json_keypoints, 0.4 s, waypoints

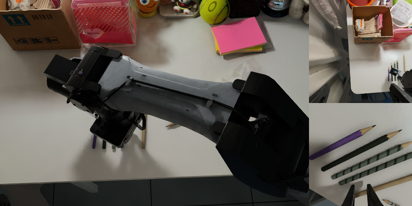R 198 97 26, -3 -5 -100, 87 -49 0, 21. L 273 352 308, 47 -2 -88, -2 -100 1, 94. Camera 0 -5 709, 35 6 -93, 2 -100 -6
{"right": {"points": [201.4, 102.7, 146.0, 180.0, 106.9, 26.3, 215.5, 87.1, 26.1]}, "left": {"points": [216.3, 354.1, 414.3, 271.8, 294.9, 309.0, 273.5, 409.3, 307.7]}}

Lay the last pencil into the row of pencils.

{"right": {"points": [228.1, -4.9, 192.5, 206.8, -8.5, 72.6, 247.5, -3.5, 72.3]}, "left": {"points": [216.2, 354.1, 414.3, 271.7, 294.8, 309.0, 273.5, 409.4, 307.8]}}
